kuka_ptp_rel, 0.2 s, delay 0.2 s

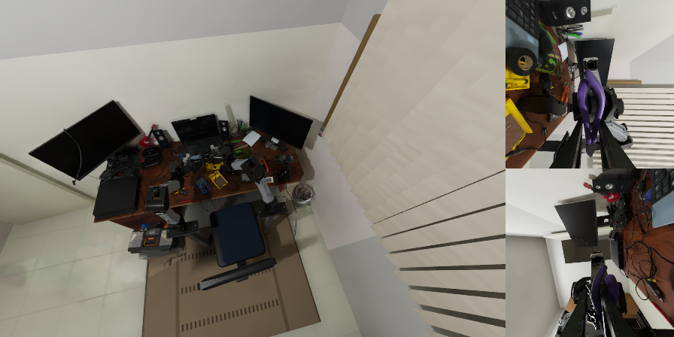R joints 34 121 73 52 -40 100, 407 98 223, 27 96 6, -11 9 -99, 21. L joints -10 93 40 49 53 -86, 375 107 210, 45 -89 -4, 1 -4 100, 23. Camera -348 -103 1239, 50 -10 -86, -21 -98 -1

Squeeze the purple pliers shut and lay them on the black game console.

R: PTP_REL {A1 -2.17, A2 -4.68, A3 -3.53, A4 -6.75, A5 2.24, A6 -4.75}
R: GRIP(39.9)
L: PTP_REL {A1 4.23, A2 -5.58, A3 -2.37, A4 -4.47, A5 -3.36, A6 6.49}
L: GRIP(0.0)
